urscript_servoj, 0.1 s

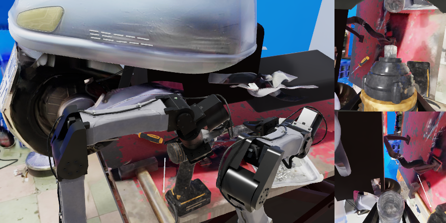R joints -43 64 45 -30 -70 44, 288 -276 225, 80 54 -25, -23 -10 -97, 32. L joints -70 95 92 -60 -30 8, 215 -107 227, 61 -19 -77, -77 -38 -52, 66. Camera -580 11 884, 83 -4 -56, -5 -100 0
servoj([-0.7483, 1.1236, 0.7776, -0.5156, -1.2210, 0.7702]) # right
rq_move(167) # right
servoj([-1.2248, 1.6532, 1.6062, -1.0531, -0.5312, 0.1398]) # left
rq_move(72) # left

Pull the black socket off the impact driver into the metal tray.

servoj([-0.7498, 1.1216, 0.7739, -0.4995, -1.2305, 0.7751]) # right
rq_move(255) # right
servoj([-1.2242, 1.6468, 1.6037, -1.0875, -0.5413, 0.1446]) # left
rq_move(186) # left
